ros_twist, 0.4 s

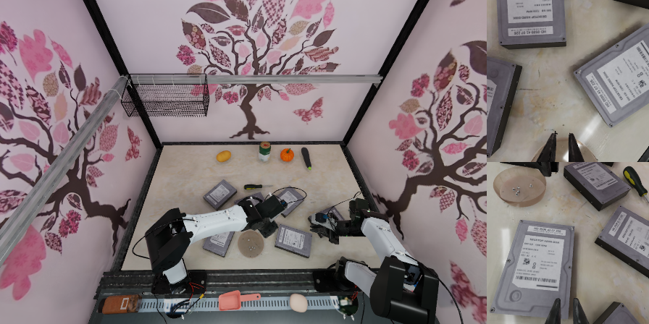R 172 -221 94, 24 73 -64, 97 -25 9, 12. L 192 -40 96, 26 -35 -90, -81 -58 -1, 13. Camera -128 65 880, 64 -1 -77, -1 -100 0

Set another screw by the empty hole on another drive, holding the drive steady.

right_twist: {linear: {x: -0.006, y: 0.001, z: -0.016}, angular: {x: 0.04, y: 0.11, z: 0.00}}
right_gripper: {position: 0.012}
left_twist: {linear: {x: -0.051, y: 0.133, z: -0.101}, angular: {x: 0.33, y: 0.16, z: -0.24}}
left_gripper: {position: 0.012}
